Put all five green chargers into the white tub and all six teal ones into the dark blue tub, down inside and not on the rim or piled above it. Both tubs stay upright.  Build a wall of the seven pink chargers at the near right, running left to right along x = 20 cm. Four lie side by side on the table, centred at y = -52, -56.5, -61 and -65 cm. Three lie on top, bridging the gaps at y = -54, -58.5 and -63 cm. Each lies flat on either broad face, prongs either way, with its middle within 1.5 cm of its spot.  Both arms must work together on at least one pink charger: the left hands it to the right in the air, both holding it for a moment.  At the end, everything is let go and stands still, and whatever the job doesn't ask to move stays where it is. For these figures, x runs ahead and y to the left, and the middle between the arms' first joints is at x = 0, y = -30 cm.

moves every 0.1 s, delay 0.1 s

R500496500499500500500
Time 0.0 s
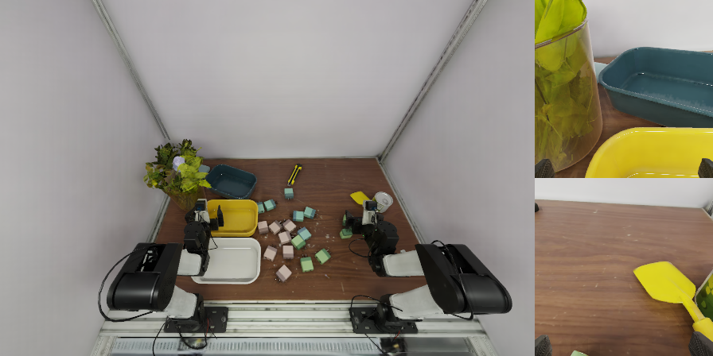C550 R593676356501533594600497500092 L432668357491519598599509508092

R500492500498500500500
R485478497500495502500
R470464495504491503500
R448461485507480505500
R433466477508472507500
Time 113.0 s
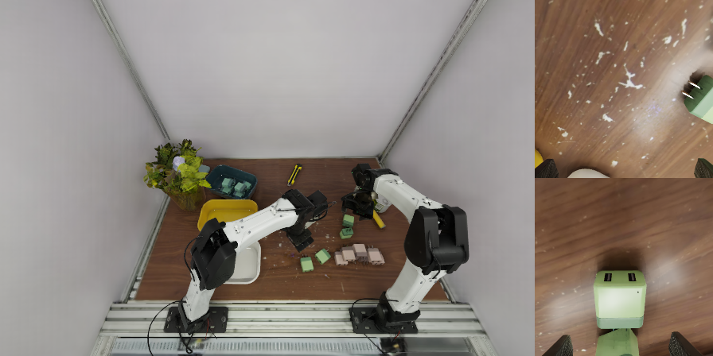C550 R586680351499600499593500462066 L522669323501600506552504415087

L545523451492539498500
L527528468493525499500
L513532483495514500500
L502520499499506501500
L495510508502502502500
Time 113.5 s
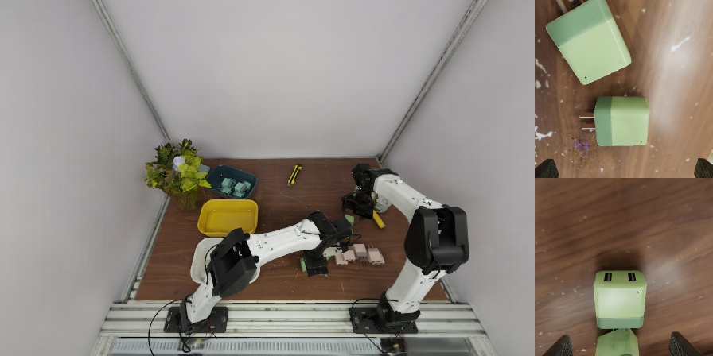C550 R586680351499600499593500462066 L534677307501600497515497401087

L497504509503501502500
L497503507
L498503506
L498503504
L499503504
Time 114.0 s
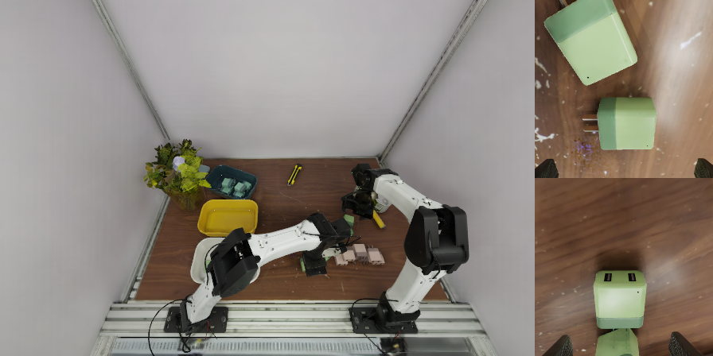C550 R586680351499600499593500462066 L534678307500600499514499401087

L499503504
L499503503
L499503503
L499503503
L499503503
L499503503
L499503503
L499503503
L500503502
L500502500
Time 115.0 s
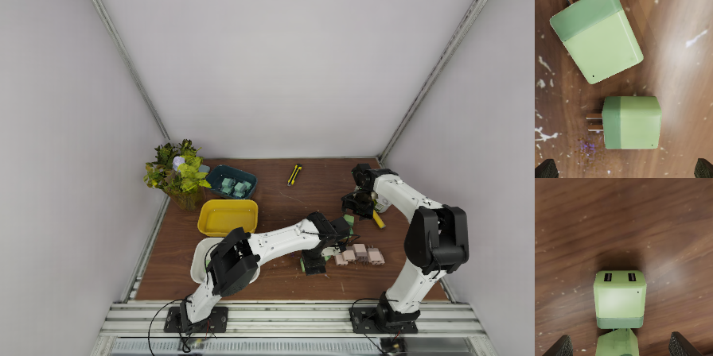C550 R586680351499600499593500462066 L533678308499600499514499401087

hold
hold
hold
L504513501500500499500
L506526503501500498500
L505535502
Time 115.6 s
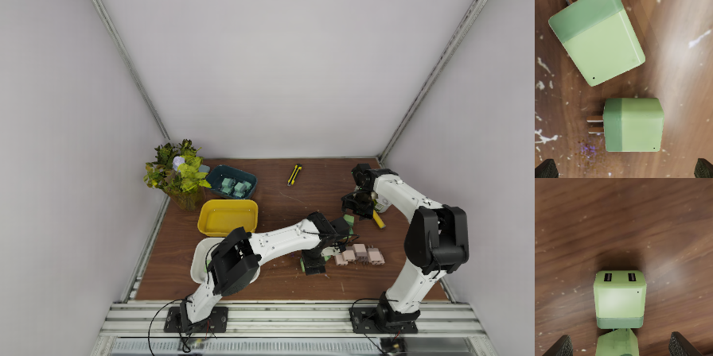C550 R586680351499600499593500462066 L534680309500600499514499401087

L501538501
L502527502500500500500
L502515502
L502508502
L500506501
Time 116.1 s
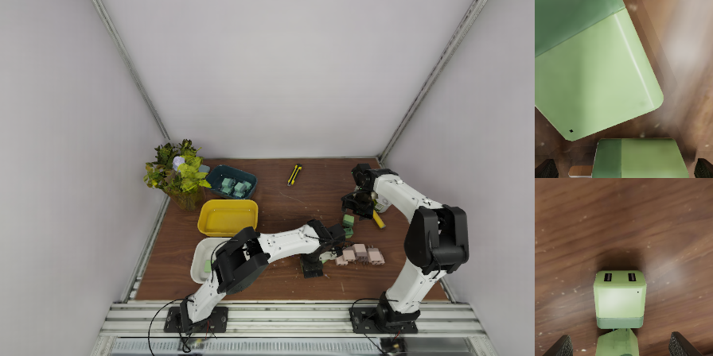C550 R586680351499600499593500462066 L534690309499600499514499401087

L498507500500500500460
L498507499499500501460
L497506499499500501460
L497506499499500501468
L494488498499500502468
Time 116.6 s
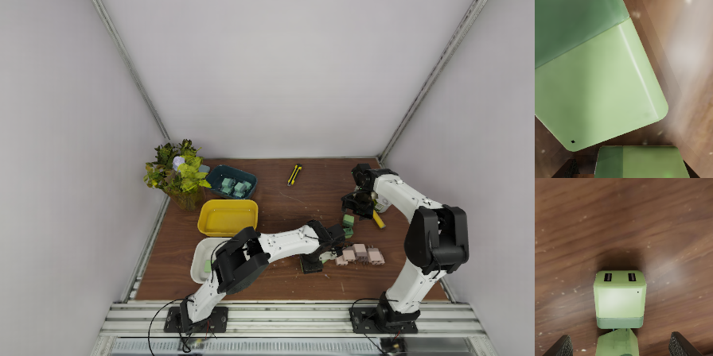C550 R586680351499600499593500462066 L534691309500600499514499401060

L490470496498499503468
L479449498499491502490
L470431502500484500490
L447433503500473499490
L430441504501465499490
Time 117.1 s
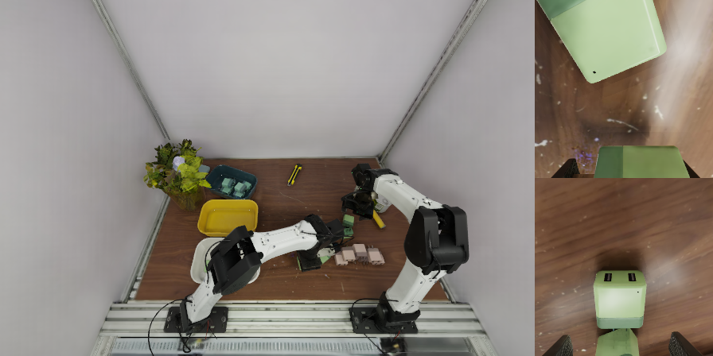C550 R586680351499600499593500462066 L529681310498600498521498402060

L414459502500459501490
L410474500499455502490
L412482501499453502490
L414483501500452501490
L415483501500452500490
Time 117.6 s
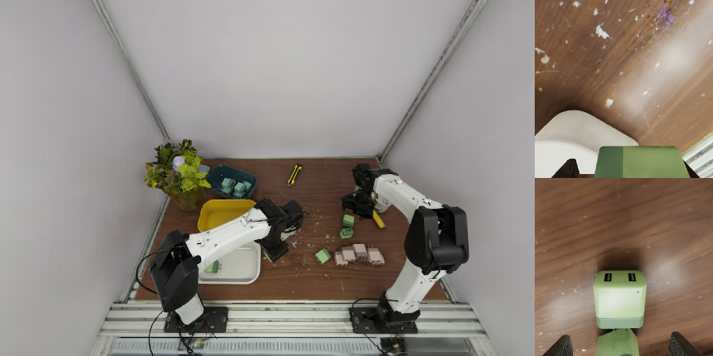C550 R586680351499600499593500462066 L495667313498600497566499425060

L416483500500453500490
L418486499500457500490
L420489498499461500490
L431498501501468499490
L441504505503475498490
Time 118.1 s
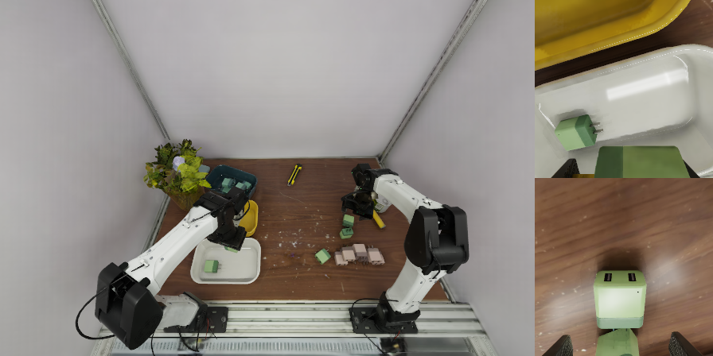C550 R586680351499600499593500462066 L460662316500600499597499477060

L462513502502484499490
L478517501502490499490
L493512500501496499490
L499504500
L501498501
